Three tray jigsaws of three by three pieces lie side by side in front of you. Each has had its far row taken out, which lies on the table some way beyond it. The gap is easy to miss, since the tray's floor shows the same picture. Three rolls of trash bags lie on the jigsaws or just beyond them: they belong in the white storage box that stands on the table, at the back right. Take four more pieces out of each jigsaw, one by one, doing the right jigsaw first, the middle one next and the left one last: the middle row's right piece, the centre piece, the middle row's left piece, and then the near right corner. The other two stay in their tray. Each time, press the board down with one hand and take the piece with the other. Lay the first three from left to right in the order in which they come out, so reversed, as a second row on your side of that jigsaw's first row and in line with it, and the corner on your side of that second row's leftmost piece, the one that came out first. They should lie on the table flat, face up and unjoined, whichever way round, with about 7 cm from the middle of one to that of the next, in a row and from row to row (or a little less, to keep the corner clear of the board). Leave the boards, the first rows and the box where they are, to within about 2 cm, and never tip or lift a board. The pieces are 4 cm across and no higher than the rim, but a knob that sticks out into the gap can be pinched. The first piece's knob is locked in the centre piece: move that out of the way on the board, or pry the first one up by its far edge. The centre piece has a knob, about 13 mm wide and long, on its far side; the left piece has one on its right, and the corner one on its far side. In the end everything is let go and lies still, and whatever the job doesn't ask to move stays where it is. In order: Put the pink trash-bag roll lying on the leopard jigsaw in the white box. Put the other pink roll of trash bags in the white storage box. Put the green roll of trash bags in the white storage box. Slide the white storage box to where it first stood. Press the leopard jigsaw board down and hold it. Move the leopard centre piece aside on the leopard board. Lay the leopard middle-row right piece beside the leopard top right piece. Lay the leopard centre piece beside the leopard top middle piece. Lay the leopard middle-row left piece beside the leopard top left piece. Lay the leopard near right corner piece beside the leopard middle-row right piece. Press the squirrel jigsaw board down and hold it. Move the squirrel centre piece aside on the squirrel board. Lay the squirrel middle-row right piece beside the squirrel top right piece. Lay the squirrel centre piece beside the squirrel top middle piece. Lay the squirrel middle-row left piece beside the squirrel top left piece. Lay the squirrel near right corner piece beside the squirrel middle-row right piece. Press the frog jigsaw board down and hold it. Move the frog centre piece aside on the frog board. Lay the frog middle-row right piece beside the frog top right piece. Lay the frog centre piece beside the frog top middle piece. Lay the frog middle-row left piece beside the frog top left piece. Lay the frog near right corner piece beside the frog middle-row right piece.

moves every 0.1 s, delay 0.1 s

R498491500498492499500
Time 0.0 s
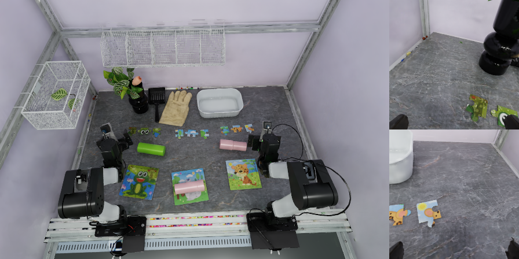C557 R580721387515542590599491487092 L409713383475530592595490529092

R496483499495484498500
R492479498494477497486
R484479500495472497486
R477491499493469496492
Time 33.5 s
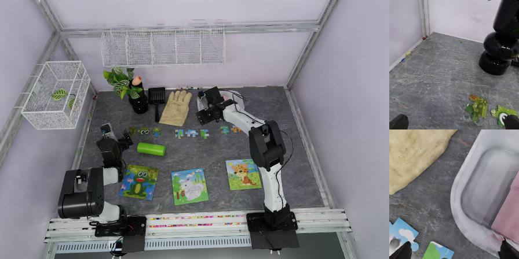C557 R511723413470584545585501553078 L409713383475530592595490529092

R463475479506485505500
R463475478506485505500
R459475474506484505500
R465475479505486506500
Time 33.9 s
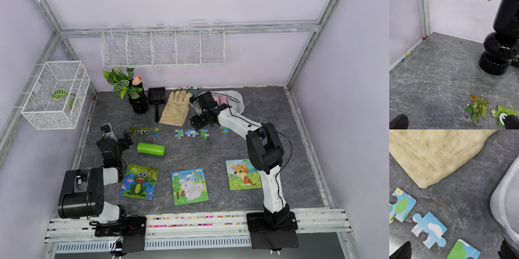C557 R502722406465584542578502563078 L409713383475530592595490529092

R464475478505485506500
R464475478505485506500
R460476473506483506500
R467476478505486505500
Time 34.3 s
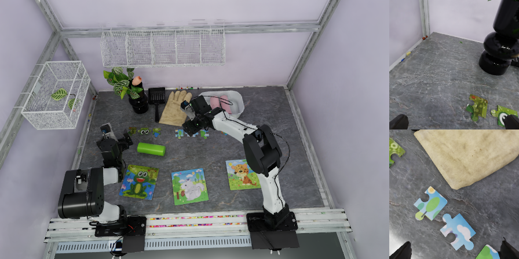C557 R493722399459583538570502571078 L409713383475530592595490529092

R464475475505485506500
R464475476505485506500
R459475473505483506500
R466475478505486506500
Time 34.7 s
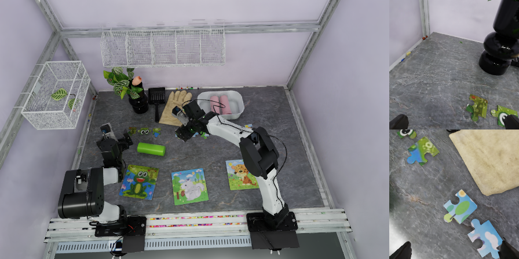C557 R484722391454582533561502579078 L409713383475530592595490529092

R464477477504485506500
R462479477504485507500
R459481475505484507500
R462481479504486507500
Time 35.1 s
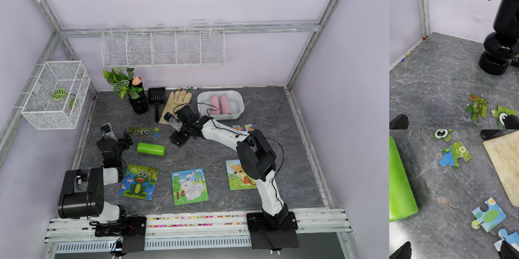C557 R476722384449581528551502586078 L409713383475530592595490529092

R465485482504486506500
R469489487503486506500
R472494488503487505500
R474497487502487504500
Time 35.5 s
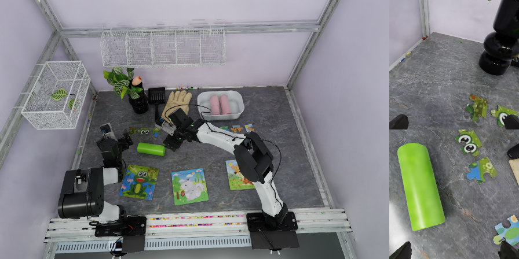C557 R468720378444579524542502591078 L409713383475530592595490529092

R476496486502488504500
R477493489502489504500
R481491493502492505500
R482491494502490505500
